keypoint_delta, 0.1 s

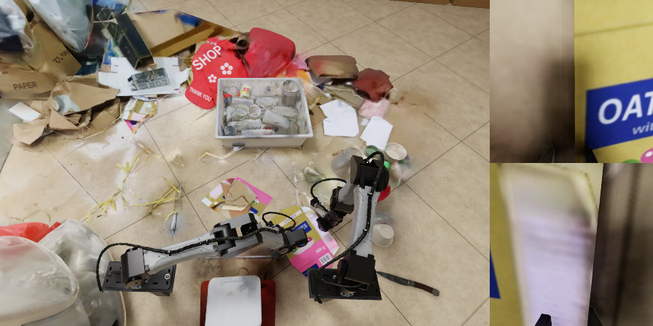R 355 1201 410, -14 99 -3, 85 13 51, 26. L 166 1201 312, 15 98 14, 88 -20 43, 22. Camera 1217, 0 85 53, 100 0 0

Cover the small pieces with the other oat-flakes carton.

R483497490487496495495501499 L494501495499502498491501494
